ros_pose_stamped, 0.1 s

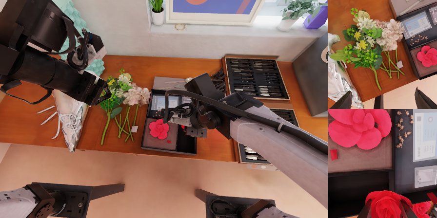R 280 -126 80, 22 24 -94, 97 -9 21, 32. L 307 146 242, 34 -16 -93, -42 -91 0, 78. Camera 98 -66 572, 43 6 -90, 6 -100 -3
right_pose: {position: {x: 0.2802, y: -0.1262, z: 0.0800}, orientation: {x: -0.720, y: -0.673, z: -0.167, w: 0.012}}
right_gripper: {position: 0.0320}
left_pose: {position: {x: 0.3075, y: 0.1462, z: 0.2425}, orientation: {x: 0.958, y: -0.213, z: 0.185, w: 0.041}}
left_gripper: {position: 0.0780}

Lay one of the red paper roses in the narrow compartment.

right_pose: {position: {x: 0.2744, y: -0.1299, z: 0.0715}, orientation: {x: -0.719, y: -0.677, z: -0.157, w: 0.011}}
right_gripper: {position: 0.0217}
left_gripper: {position: 0.0783}
